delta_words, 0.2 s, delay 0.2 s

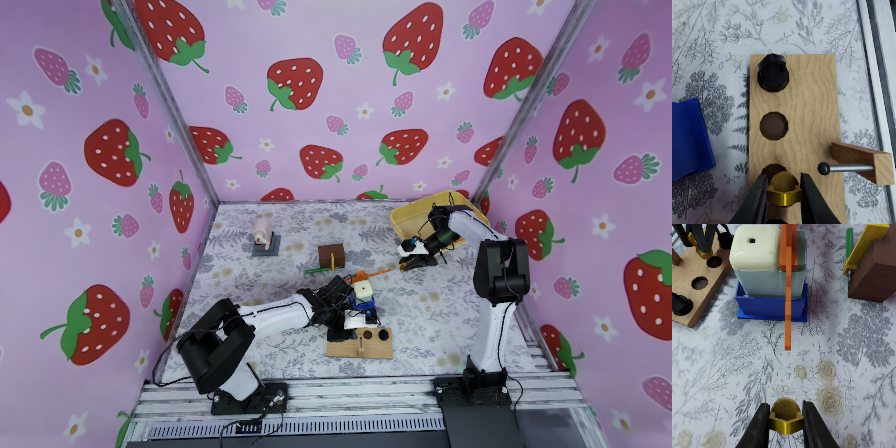R 232 800 490, -67 71 -21, -31 -1 95, 23. L 53 852 287, 54 84 -6, -7 -3 -100, 22. Camera 911, 0 77 64, 100 0 0

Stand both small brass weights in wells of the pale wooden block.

R tipaway 0 close 10 L down 5 away 8 tipaway 1 ccw 1 tipleft 1 close 11
